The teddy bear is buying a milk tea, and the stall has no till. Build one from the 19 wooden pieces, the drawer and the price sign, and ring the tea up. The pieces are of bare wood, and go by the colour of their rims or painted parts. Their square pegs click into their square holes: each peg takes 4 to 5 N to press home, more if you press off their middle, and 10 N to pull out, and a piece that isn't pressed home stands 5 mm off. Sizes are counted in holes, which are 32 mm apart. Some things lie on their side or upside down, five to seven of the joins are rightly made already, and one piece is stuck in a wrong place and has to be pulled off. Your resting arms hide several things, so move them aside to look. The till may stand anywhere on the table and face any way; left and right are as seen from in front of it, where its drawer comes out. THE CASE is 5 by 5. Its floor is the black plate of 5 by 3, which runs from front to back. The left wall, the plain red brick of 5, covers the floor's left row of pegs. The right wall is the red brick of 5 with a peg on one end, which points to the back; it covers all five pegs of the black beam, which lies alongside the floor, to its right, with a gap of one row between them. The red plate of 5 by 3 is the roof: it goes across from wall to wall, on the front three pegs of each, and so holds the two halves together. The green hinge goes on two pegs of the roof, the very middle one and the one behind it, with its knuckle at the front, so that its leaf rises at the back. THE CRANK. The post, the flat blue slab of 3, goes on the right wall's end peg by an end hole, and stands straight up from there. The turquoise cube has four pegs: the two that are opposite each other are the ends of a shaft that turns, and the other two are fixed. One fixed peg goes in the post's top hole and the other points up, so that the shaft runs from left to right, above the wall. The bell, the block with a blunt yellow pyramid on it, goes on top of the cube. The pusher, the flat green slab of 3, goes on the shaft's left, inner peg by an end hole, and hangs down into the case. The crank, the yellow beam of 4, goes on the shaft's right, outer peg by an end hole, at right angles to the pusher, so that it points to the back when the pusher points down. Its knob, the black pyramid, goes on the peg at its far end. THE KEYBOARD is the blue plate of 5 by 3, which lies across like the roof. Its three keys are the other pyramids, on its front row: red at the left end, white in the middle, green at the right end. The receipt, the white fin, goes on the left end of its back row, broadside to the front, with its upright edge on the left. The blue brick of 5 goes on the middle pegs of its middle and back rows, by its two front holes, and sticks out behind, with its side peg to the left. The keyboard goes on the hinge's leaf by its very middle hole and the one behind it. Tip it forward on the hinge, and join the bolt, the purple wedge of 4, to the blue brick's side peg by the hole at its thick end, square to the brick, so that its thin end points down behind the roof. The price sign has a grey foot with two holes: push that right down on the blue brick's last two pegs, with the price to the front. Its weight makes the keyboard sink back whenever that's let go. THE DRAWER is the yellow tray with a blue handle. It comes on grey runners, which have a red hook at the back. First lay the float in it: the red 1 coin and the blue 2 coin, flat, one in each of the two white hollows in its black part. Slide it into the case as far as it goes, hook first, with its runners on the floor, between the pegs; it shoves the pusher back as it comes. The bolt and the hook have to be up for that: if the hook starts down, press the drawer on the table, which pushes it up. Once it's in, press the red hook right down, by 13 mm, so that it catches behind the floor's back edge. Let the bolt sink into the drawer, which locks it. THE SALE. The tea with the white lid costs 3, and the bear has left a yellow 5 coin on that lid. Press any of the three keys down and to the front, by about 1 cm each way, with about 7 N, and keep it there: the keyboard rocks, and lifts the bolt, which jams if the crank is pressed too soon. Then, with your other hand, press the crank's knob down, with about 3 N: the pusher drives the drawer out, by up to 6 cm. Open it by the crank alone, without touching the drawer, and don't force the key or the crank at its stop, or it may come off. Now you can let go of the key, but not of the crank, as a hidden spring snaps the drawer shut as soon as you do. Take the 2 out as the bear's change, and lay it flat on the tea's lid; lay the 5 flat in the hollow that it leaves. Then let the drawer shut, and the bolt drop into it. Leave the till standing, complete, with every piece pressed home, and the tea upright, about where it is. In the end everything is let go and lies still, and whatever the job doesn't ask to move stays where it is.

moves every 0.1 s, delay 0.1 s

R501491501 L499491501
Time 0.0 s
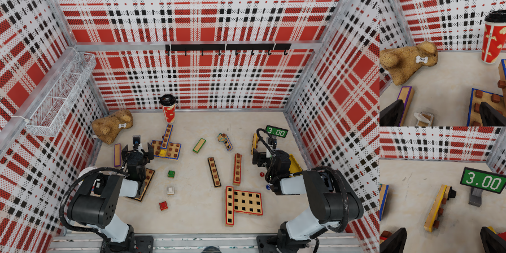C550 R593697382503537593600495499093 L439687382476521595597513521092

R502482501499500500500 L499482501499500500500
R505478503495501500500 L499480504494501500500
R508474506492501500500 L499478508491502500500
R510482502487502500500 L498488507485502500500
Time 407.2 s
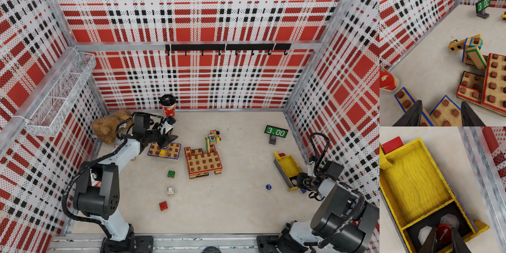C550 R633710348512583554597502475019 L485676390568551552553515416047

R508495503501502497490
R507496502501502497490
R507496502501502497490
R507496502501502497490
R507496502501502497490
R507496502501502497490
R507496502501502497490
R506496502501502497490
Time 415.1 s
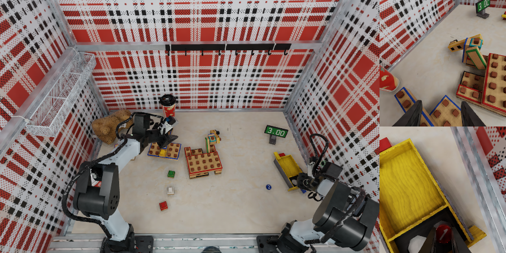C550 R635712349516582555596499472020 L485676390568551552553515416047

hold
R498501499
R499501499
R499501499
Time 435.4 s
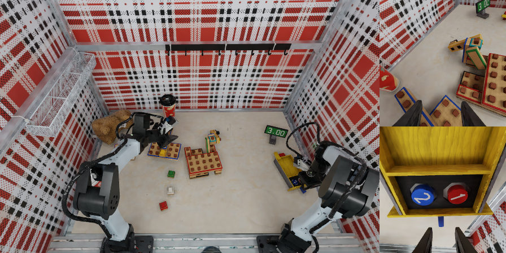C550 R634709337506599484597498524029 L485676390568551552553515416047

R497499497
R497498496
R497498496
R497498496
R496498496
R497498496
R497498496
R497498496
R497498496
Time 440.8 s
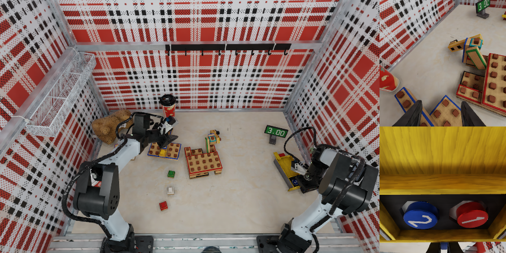C550 R633715335504598481597501525008 L485676390568551552553515416047

R476449500503499498493
R466452498504499498493
R459460494504500499493
R470473493
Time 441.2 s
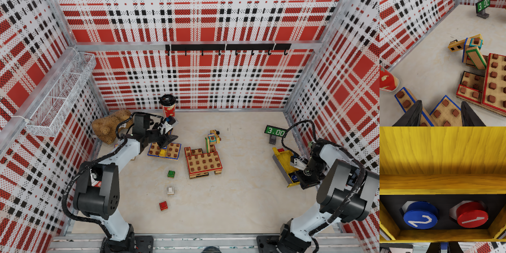C550 R627703335506598483597498526008 L485676390568551552553515416047

R468480493
R463483494502502501493
R455482495503502501493
R465483497504502501493
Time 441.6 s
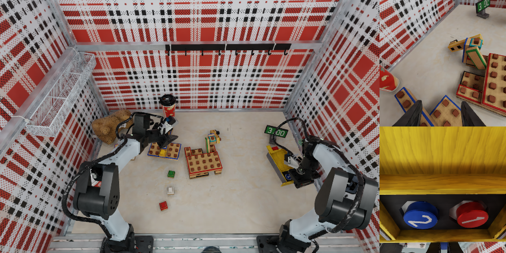C550 R617698334507598483597498526008 L485676390568551552553515416047

R467483497504503501493
R464485497504504501493
R456484497504503501493
R465486497504502502493
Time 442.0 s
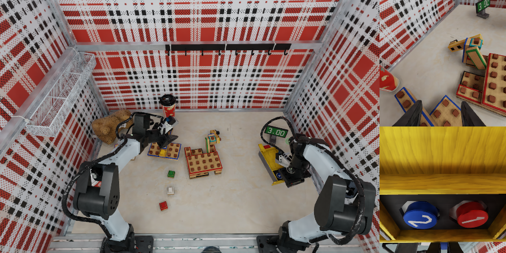C550 R604695334507599485596497527008 L485676390568551552553515416047

R467486495504504502493
R465486494503505502493
R457485494504503501493
R467486495504503502493
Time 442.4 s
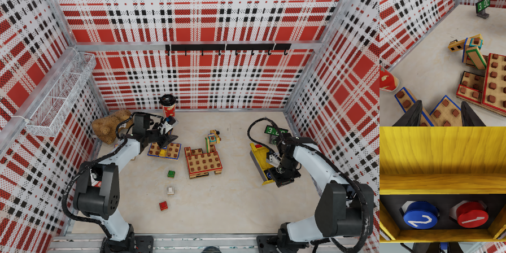C550 R593693333506599485597498526008 L485676390568551552553515416047

R468485493505504502493
R466483492505505502493
R458482490505504502493
R468484493504503503493
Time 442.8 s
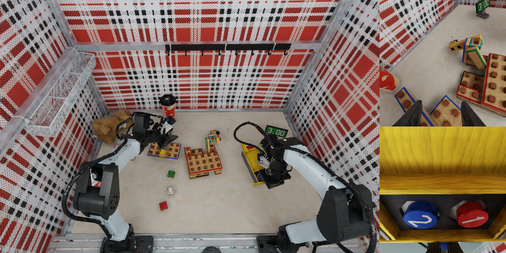C550 R584692330506599485597498525008 L485676390568551552553515416047

R470483492504505503493
R468482490505505503493
R460481485505503503493
R469483489505503503493
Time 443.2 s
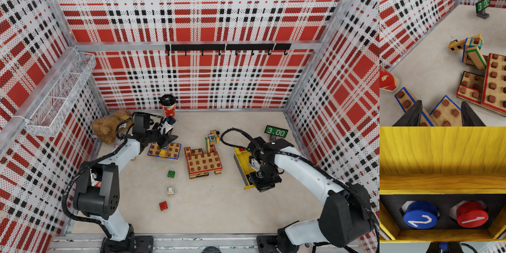C550 R572690325506599484597498525008 L485676390568551552553515416047

R471484487504505503493
R470485484504505503493
R463485479504504503493
R472486486504503504493
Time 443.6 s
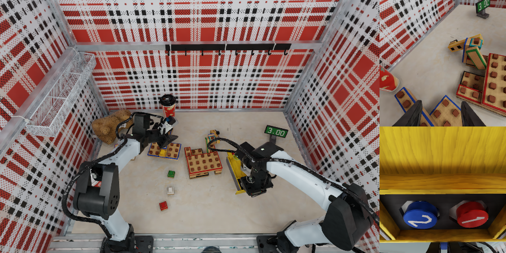C550 R564689320506598484597498524008 L485676390568551552553515416047

R473488485504505504493
R472491482503505503493
R464493476503503503493
R472493484503503504493
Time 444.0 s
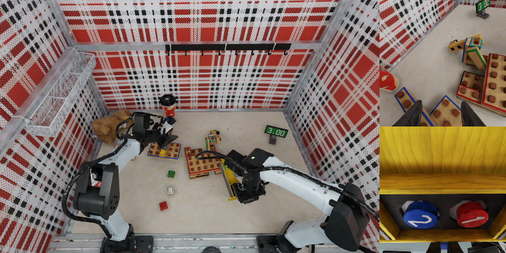C550 R555689313506598483597498523008 L485676390568551552553515416047

R472499488503505504493
R469506488502505503493
R462512483502503503493
R462519483502502503493
